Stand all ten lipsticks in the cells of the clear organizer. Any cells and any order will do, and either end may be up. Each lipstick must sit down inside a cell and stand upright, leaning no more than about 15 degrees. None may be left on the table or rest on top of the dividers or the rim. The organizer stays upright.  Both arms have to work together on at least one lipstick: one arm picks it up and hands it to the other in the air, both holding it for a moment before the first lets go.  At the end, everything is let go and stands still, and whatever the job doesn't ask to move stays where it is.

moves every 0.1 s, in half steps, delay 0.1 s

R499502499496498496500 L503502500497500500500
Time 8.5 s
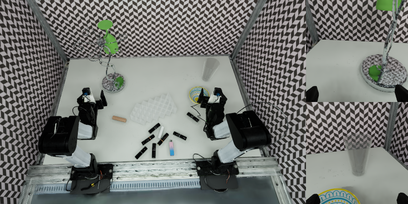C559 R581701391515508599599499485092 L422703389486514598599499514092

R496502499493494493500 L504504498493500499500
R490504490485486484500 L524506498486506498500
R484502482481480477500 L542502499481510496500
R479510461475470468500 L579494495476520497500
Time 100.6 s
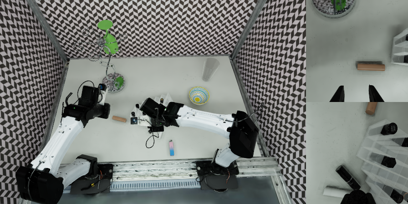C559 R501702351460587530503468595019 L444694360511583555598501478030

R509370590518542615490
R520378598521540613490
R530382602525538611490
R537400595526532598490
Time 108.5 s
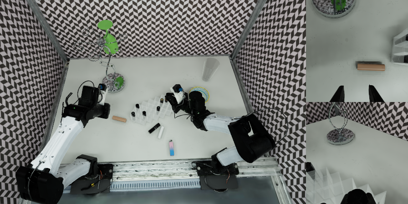C559 R521701384430530565568499574019 L444694360511583555598501478030

R492516503501496496490
R493516504501496496490
R495516506503496494490
R494514503503496494490
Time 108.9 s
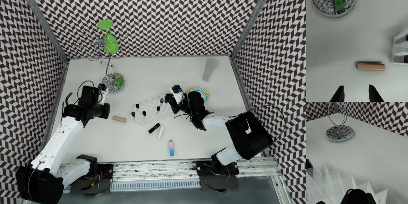C559 R521704384430532564568500574019 L444694360511583555598501478030

R493514504504496496490
R493514504503496497490
R496516507503498494490
R499516507503498494490
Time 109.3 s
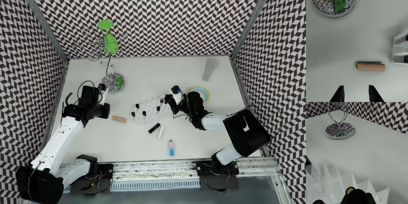C559 R520707384430534563567499574019 L444694360511583555598501478030

R499516507
R499518507501500496490
R497518506
R497518506500500497490
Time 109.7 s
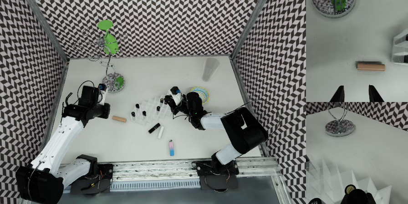C559 R520709384430535563567499575019 L444694360511583555598501478030

R499518507500500497490
R500520506498500496490
R499518504
R499516504
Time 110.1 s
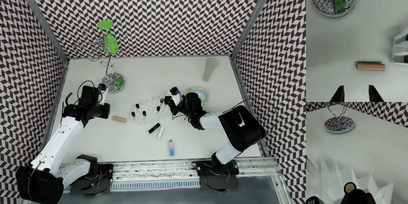C559 R520711385431536562567500575019 L444694360511583555598501478030

R500518503497500497490
R503520500494500495490
R503522497493500493490
R503524497493500493490
